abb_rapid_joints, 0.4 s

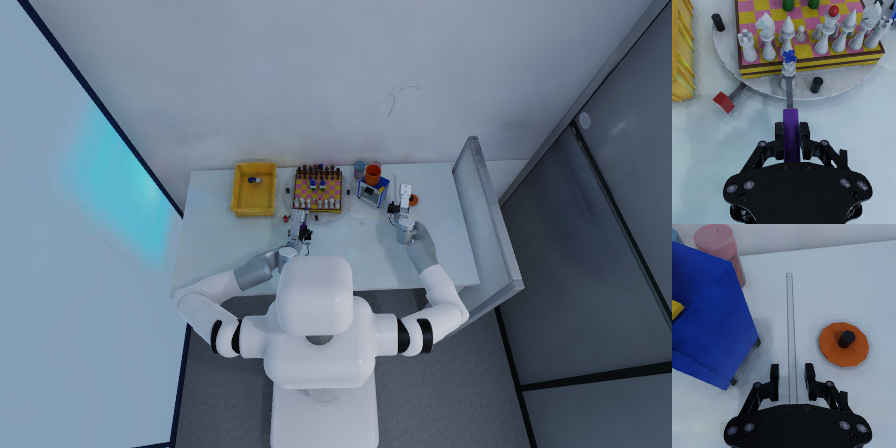R joints 29 38 -36 -82 62 28 -29, 617 -304 49, 82 -5 -58, -6 -100 0, 26. L joints -39 40 69 -116 -80 20 63, 476 87 93, 80 -12 -58, -15 -99 0, 16. Camera -175 -29 1339, 47 -1 -88, 0 -100 1
T_ROB_R: MoveAbsJ [28.8,38.1,-36.3,-82.0,61.8,28.1,-28.7], vmax, fine, tool0;
T_ROB_R: g_MoveTo 25.9;
T_ROB_L: MoveAbsJ [-39.5,40.0,69.0,-115.6,-80.1,20.4,63.3], vmax, fine, tool0;
T_ROB_L: g_MoveTo 15.8;

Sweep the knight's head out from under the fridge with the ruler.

T_ROB_R: g_MoveTo 26.2;
T_ROB_L: MoveAbsJ [-38.8,39.7,69.7,-114.3,-79.0,19.5,62.5], vmax, fine, tool0;
T_ROB_L: g_MoveTo 0.4;
